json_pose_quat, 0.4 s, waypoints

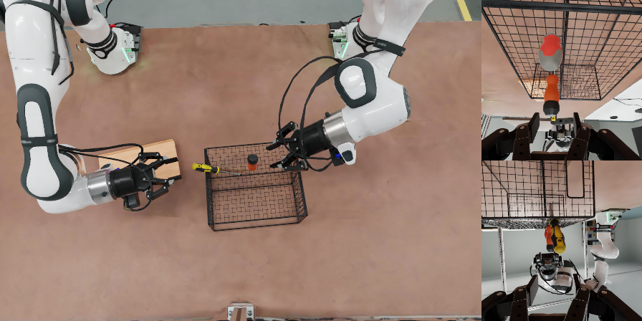R 582 -163 261, -28 96 -7, -96 -28 3, 52. L 555 108 269, 11 -76 -64, 99 14 0, 52. Camera 858 30 1040, -36 -1 -93, 1 100 -2
{"right": {"position": [0.582, -0.163, 0.261], "rotation": [0.401, -0.579, 0.449, 0.550], "gripper": 0.052}, "left": {"position": [0.555, 0.108, 0.269], "rotation": [0.322, 0.594, 0.682, -0.280], "gripper": 0.052}}

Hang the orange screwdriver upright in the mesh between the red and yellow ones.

{"left": {"position": [0.541, 0.141, 0.295], "rotation": [0.308, 0.599, 0.685, -0.277]}}
